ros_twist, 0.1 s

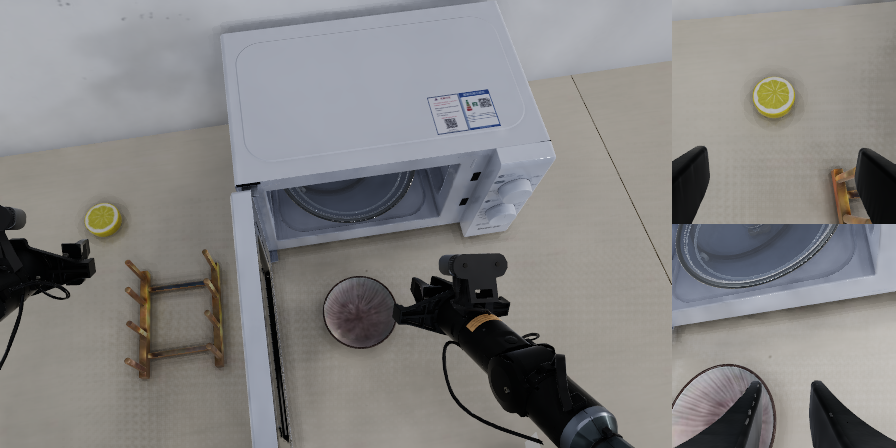R 296 -220 145, 71 21 -67, -2 -95 -31, 24. L 424 284 194, 66 -7 -75, -15 -99 -3, 80. Camera 77 -49 886, 41 -7 -91, -18 -98 0

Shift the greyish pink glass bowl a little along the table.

right_twist: {linear: {x: -0.028, y: 0.059, z: -0.105}, angular: {x: 0.10, y: 0.04, z: -0.09}}
right_gripper: {position: 0.024}
left_twist: {linear: {x: 0.167, y: -0.006, z: -0.192}, angular: {x: -0.03, y: 0.26, z: -0.06}}
left_gripper: {position: 0.080}
